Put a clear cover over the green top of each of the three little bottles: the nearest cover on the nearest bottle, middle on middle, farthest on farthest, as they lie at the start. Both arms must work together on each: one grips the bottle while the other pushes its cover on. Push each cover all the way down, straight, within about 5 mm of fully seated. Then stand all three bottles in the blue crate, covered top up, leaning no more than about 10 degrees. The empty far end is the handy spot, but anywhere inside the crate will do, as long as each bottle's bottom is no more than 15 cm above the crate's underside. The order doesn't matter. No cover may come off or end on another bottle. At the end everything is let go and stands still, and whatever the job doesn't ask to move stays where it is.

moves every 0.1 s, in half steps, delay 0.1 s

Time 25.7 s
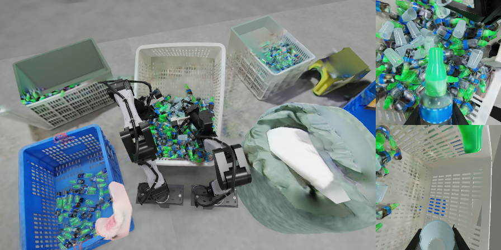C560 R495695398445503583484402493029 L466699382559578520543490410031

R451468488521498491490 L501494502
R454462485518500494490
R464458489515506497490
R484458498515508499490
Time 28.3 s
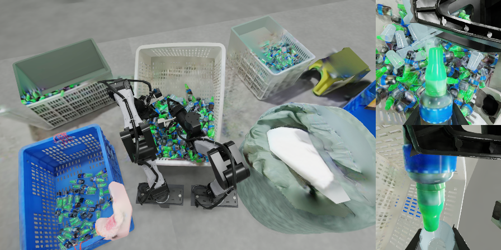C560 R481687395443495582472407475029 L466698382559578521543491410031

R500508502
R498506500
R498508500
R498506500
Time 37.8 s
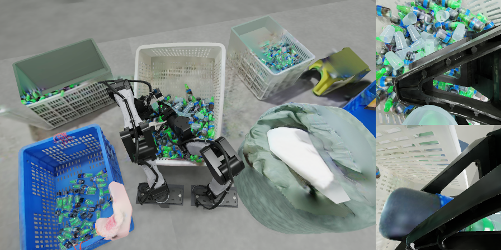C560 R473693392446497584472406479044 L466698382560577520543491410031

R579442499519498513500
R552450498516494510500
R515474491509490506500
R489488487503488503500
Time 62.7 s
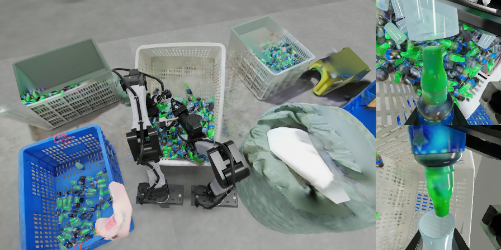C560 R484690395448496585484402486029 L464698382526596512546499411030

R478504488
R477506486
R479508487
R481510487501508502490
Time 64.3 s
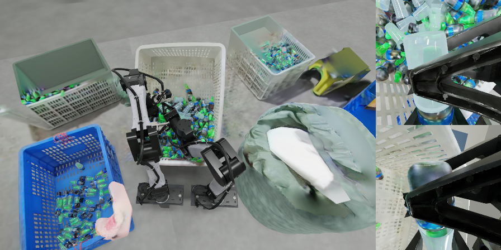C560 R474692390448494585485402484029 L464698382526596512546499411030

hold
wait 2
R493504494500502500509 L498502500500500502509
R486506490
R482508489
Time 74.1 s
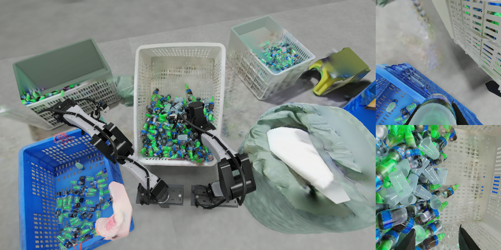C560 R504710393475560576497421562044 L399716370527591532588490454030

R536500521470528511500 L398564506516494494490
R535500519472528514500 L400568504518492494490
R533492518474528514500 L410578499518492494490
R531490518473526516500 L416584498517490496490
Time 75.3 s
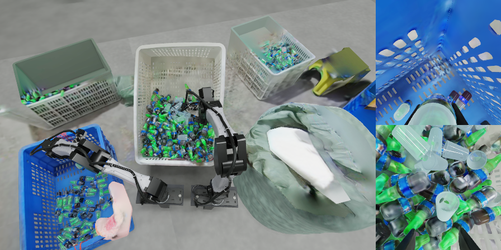C560 R520721393489590541535464587044 L359771365511585552598498481030

R494480517505500505500 L521642507506476491490
R494480517505500505500 L524640510506476491490
R494480517505500503500 L526632511504482493490
R494480517505498503500 L529624509502486490490
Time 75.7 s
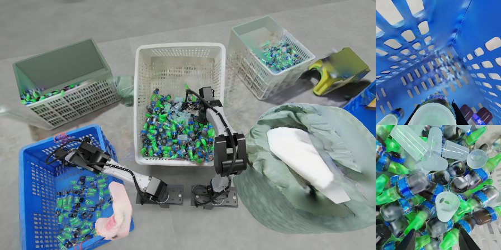C560 R520720393488590541536465587044 L358794365502583556600502494030

R495484513 L525608508502492490490
R496492507 L518596509502496492490
R497498503 L505570514
L491546518
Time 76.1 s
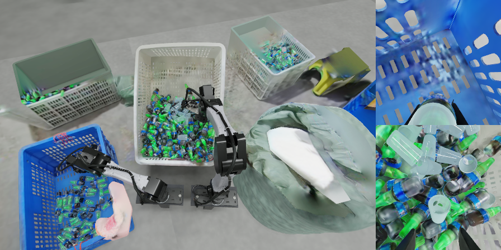C560 R519718395487589543536464586044 L363811363504583555600496499030

L487518521505502505490
L487502519505504505490
L491496518503504505490
L493494519503504505490
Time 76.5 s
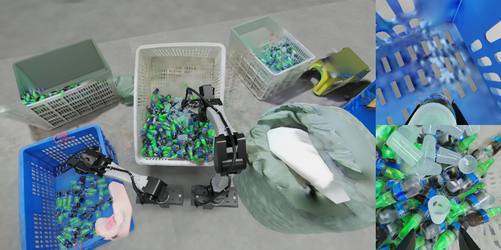C560 R519718395487589543536464586044 L362815364503583555600497499030

L498498516
L498498516
L498498516
L499498514
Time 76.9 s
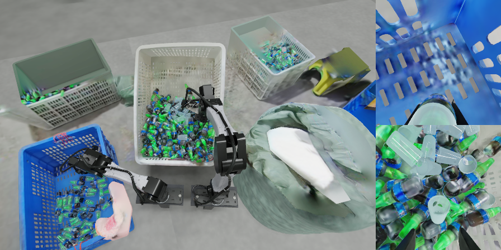C560 R519718395487589543536464586044 L361815365503583556600498499030

L502500509
hold
hold
hold
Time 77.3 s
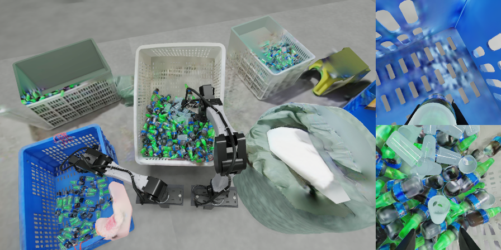C560 R519718395487589543536464586044 L361815366503583556600498498030

R501516504 L502512500
R501530506501502502500 L500522500
R503542511 L502528500
R506552501 L502524499
R508548492492502500500 L500512500
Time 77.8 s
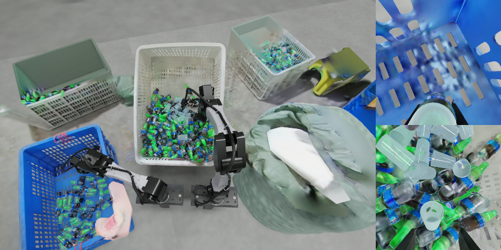C560 R519720398486588546536461585044 L362819365503583556600498498030

R508544492492500500500 L495502503
R508538494 L496504501
R507538496 L498506500
R508540494 L500504500
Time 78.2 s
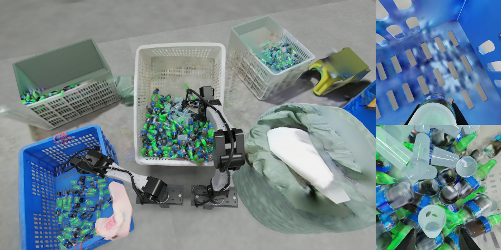C560 R519724400486588545536462585044 L361820366503583556600498498030

R508538494 L502506499
R508536492 L502506499
R508532492 L502504499
R508530494 L503504497
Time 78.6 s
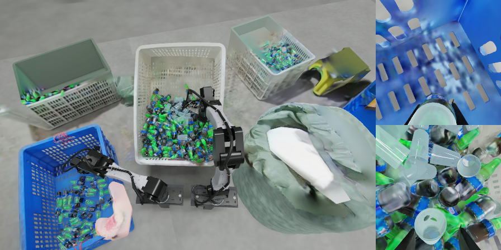C560 R520726401486588545536463585044 L361820366502582557600499498030

R506528493 L503504497
R504524491 L503504497
R504520491 L503504497
R504518491 L503504497
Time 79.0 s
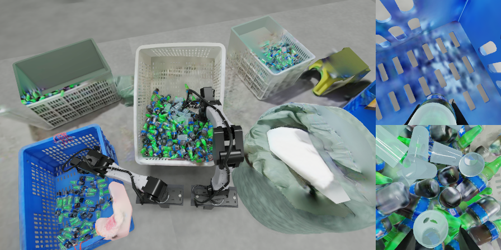C560 R520728401486589544536463586044 L361820366502582557600499498030

R504518491 L503504497
R504518491 L503504497
R503516488 L503504497
R502512492 L503504497
R501506496 L502504499
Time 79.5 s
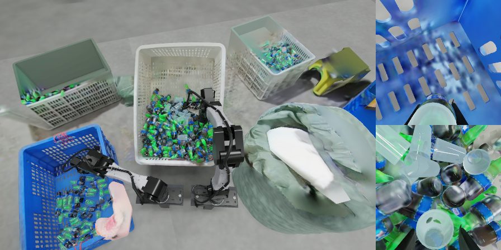C560 R521730400486589543536464586044 L361820366502582557600499498030

L502504499
L502504499
L502504499
L502504499
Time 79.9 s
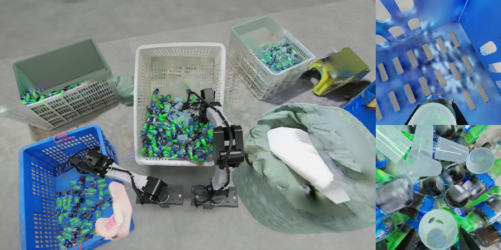C560 R521730400486589543537464586044 L361820366502582557600499498030

L502504499
R500500500500500500460 L503504497500502500533
R500500500500500500460 L502504499500502500533
R499500498500500500472 L500498500500500500519
R499500498500500500472 L491492502
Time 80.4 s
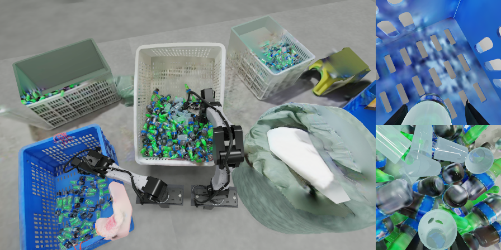C560 R521730400486589543537464586029 L363821366504582557600497497061

R500500498500500500472 L491492502
L492492500
R496478491 L484486496
R494458484 L478478490
R489442485511496497490 L478464482
R490424491524492494490 L480452479
R492426500535486490490 L481426467501502502500
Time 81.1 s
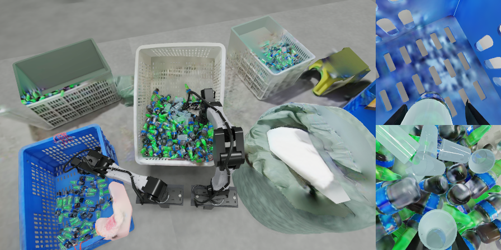C560 R521726398485588544536463586029 L363821365505583556600496496061

R488434505542482490490 L478398454
R488446507543478486490 L467360459502510507500
R486452505541478485490 L456330471503518511500
R486452507541478483490 L454314493505526514500
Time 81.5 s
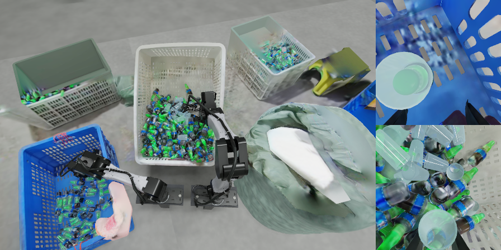C560 R519719399483578560528445579029 L365813357511584553599490495061

R487450509543478484490 L461312507504532515500
R487450509543478484490 L464316522504534517500
R486452507541478483490 L466316531505536522500
R482452506541476483490 L471314536506534524500
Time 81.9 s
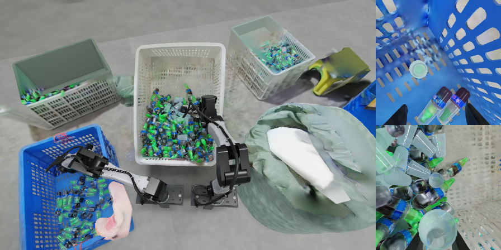C560 R518713402481561577514424564029 L365788355523585548597485480061

R480450507543474486490 L483312545506536524500
R478450505543474486490 L498312551506536524500
R479452503541474485490 L504316550506536526500
R481452503541476485490 L518320546506536526494
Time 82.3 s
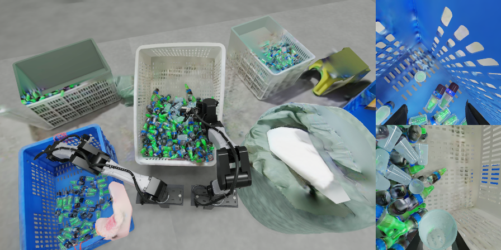C560 R515708404474544586502411546029 L367766361529586542592487464061

R480452505543476486490 L524322543506536526494
R480454505540476487490 L538326540506536526493
R484462506538476487490 L546330538508536527500
R486470507536478486490 L562336534508534527495
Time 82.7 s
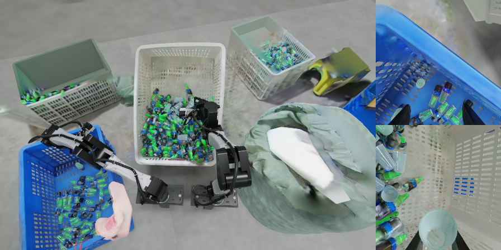C560 R512700406466525591493403524029 L374748366531588536586491449053

R484478506534478486490 L573344530506534526500
R484480506532478485490 L591358522503534521494
R486478507530480487490 L603372517502534519500
R486482505528482488490 L611386509500532518500
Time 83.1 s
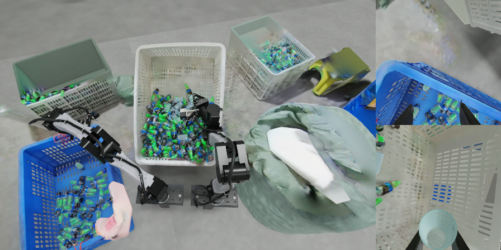C560 R510695408456505590485401499029 L387726372527591531574501433046

R487482503525484490490 L616392504502532519500
R491488504518488492490 L622398499502530519500
R493490502514490493490 L625402495503530519500
R495492503509494496490 L628412490502532517500
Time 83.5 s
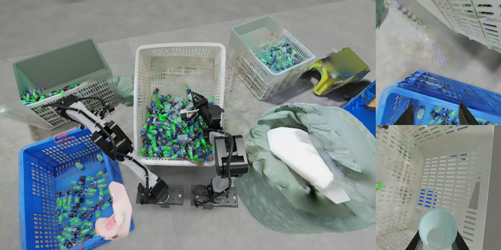C560 R509693408449497586482403486029 L406713373524594525561505421046

R499492504507498498490 L629418486502532517500
R501492504 L629430484502534517500
R503492505 L635438479502536517500
R503492505 L632454481501538515500
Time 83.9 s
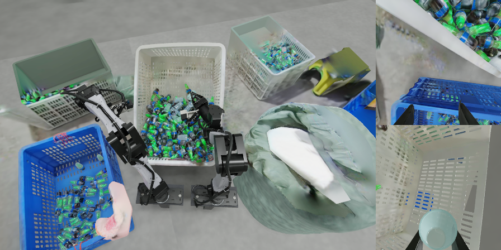C560 R508692408448496585481403484029 L424704374521596521546510412046

R503492505 L630466482499540514500
R503492505 L619486492495542513500
R503492505 L610502498491542512500
R503492505 L592522510487542511500
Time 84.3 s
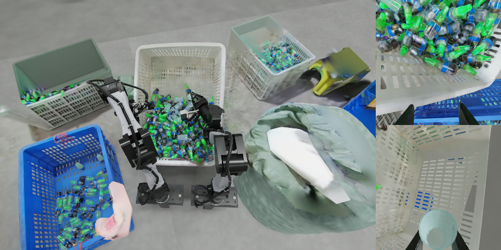C560 R508692408448496585481403483029 L445700375518597514522510403046

R503492505 L580534519485540511500
R501492504 L565554528480540507500
R501492504 L553568538476540506500
R501492504 L537564542480536507500
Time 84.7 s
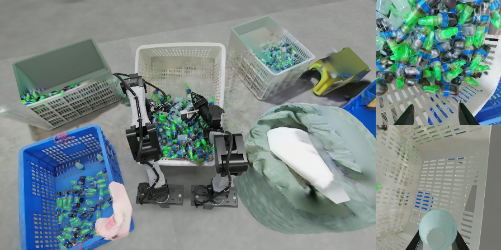C560 R508693408448496585481403483029 L461710381515599497495498400046

R501492502 L526552544484534508500
R501492502 L514550536488530507500
R500496502 L506554526488528505500
L502548517491522502500
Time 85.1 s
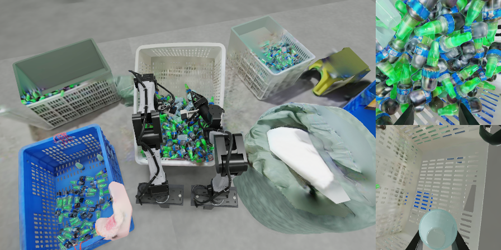C560 R508692408448495585481403483029 L464722387511598484480486403046

L502538517494518501500
L503514513500514500500
L504500509502508500500
L502490507504506501500
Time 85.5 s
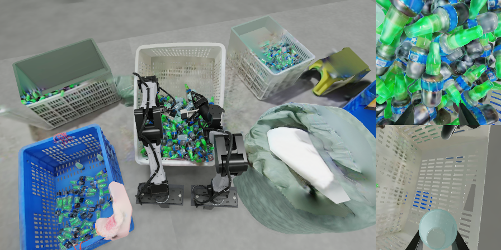C560 R508692409448495585481403483029 L464728388509597479474482405046

L502490507
L503490505
L505492505
L505492503
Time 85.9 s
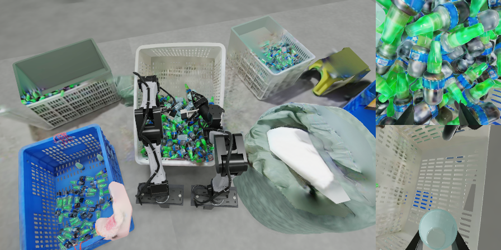C560 R508692409448495585481403483029 L464727389508598480472483405046

L503494503
L502496500
L500496500
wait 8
L497508495501500502500
L494518492505502505500
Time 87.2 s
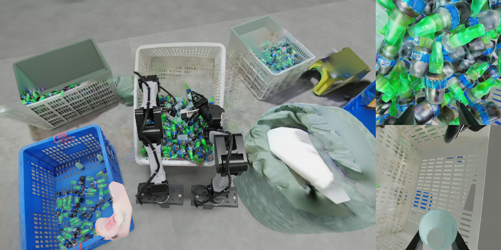C560 R508692409448495585481403483029 L464727389508598481471484406046

L494528484
L495528478
L496516483
L496514485
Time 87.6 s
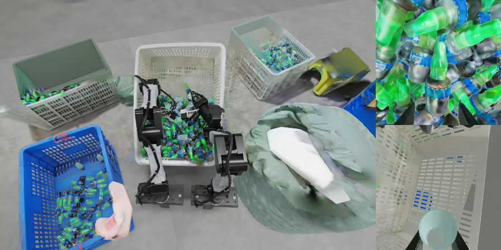C560 R508692409448495585481403483029 L464733389507598482471485405046

L495512486
L495514486
L495512486
L497512489
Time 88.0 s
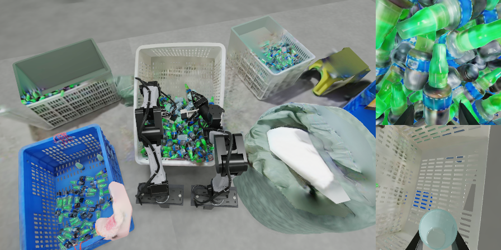C560 R508692409448495585481403483029 L464736388507598482471485405046

L497510489
L497510489
L497512489
L497508489
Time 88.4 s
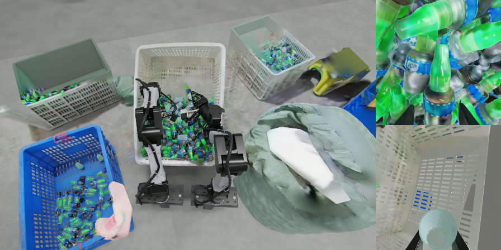C560 R508692409448495585481403483029 L464737389507598483471486405046

L497506489
L497506489
L497506489
L497506489
L497506489
L498504489
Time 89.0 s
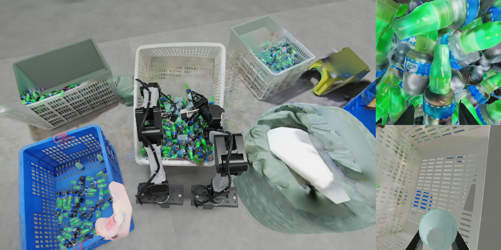C560 R508692409448495585481403483029 L464738388506598483471485405046

L498502493
hold
hold
L500496500
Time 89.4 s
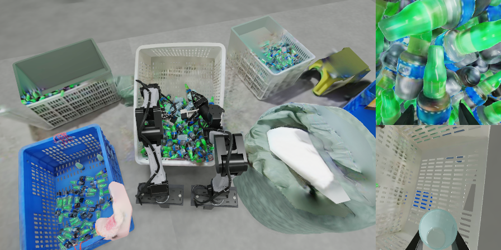C560 R508692409448495585481403483028 L463739387506598481471484406046

L502496500
L500496500
L502496500
hold
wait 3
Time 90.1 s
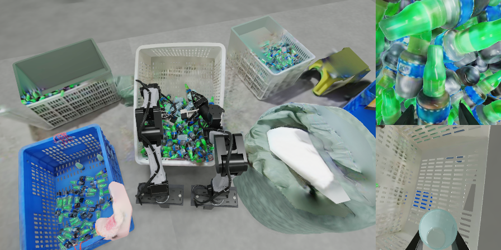C560 R508692409448495585481403483029 L463738387506598482471484406046

hold
L500500500500500500460
L500500500500500500460
L500500500500500500471
L500500500500500500470
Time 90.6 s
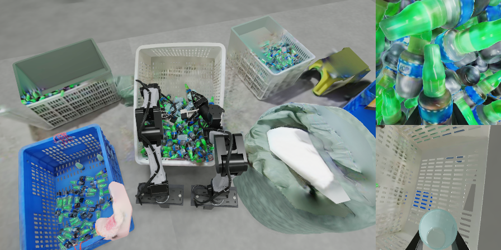C560 R508692409448495585481403483028 L463738387506598482471484406030

L500500500500500500470
L501478504
L502458507
L495424521507496504490
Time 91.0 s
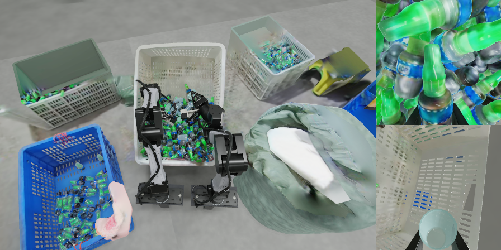C560 R508692409448495585481403483028 L464737386506598480471482406030

L489404538517492508490
L485398537521484507490
L484400531523476506490
L492416517519468497490
